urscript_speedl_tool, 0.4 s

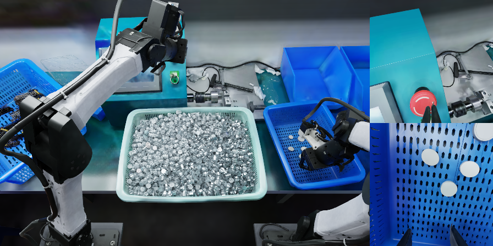R 386 728 309, -10 99 14, 97 7 25, 39. L -41 474 577, 20 62 76, 97 0 -25, 0. Camera 779, -2 84 55, 100 2 0

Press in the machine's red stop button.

speedl(in_tool([0.056, 0.003, -0.214, -0.02, 0.02, -0.01]), a=5) # right
rq_move(89) # right
speedl(in_tool([-0.017, -0.013, 0.051, 0.01, -0.01, 0.01]), a=5) # left
rq_move(255) # left
